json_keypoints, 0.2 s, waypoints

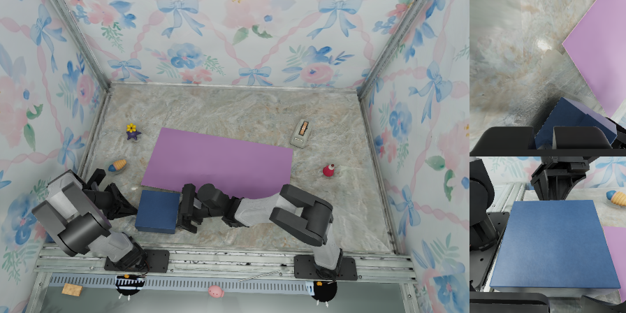R 146 178 27, 0 91 -42, 100 -1 -2, 74. L 145 324 53, 22 -59 -78, 54 -59 60, 0. Camera -125 0 976, 47 0 -88, 4 -100 2
{"right": {"points": [146.0, 68.5, 77.5, 99.1, 178.0, 28.3, 192.9, 177.1, 26.3]}, "left": {"points": [117.9, 394.5, 146.1, 149.9, 317.8, 59.0, 139.2, 329.6, 46.9]}}

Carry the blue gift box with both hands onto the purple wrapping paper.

{"right": {"points": [146.9, 72.6, 94.7, 101.1, 184.9, 51.3, 195.0, 184.1, 51.5]}, "left": {"points": [118.9, 396.2, 152.1, 151.8, 319.0, 65.7, 141.0, 330.7, 53.5]}}
